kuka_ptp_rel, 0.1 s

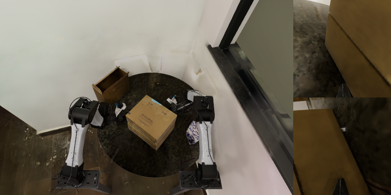R joints 0 159 112 -69 -58 -21, 405 -164 52, -24 85 -47, -3 -49 -87, 0. L joints -12 144 55 51 58 13, 387 79 56, 22 -92 -32, -88 -33 33, 0. Camera -116 -15 1114, 53 -2 -85, 0 -100 2

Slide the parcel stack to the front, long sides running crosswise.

L: PTP_REL {A1 -0.03, A2 -0.04, A3 0.04, A4 -0.38, A5 0.16, A6 0.19}
